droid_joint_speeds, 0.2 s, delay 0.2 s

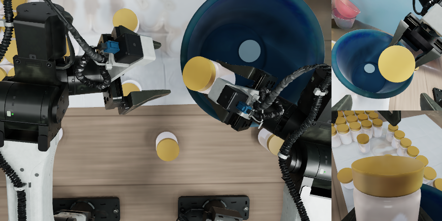R joints -12 94 94 -63 -53 -67, 384 -124 283, 43 73 -53, 89 -43 13, 54. L joints -7 116 125 -74 67 43, 404 -23 327, 5 -94 -35, -93 -18 33, 75. Camera 431 -17 855, -18 -3 -98, 0 -100 3

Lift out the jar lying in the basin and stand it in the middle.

[0.00, 0.00, 0.00, 0.00, 0.00, 0.00, 0.55, -0.04, -0.01, -0.05, 0.10, 0.01, -0.06, 0.21]
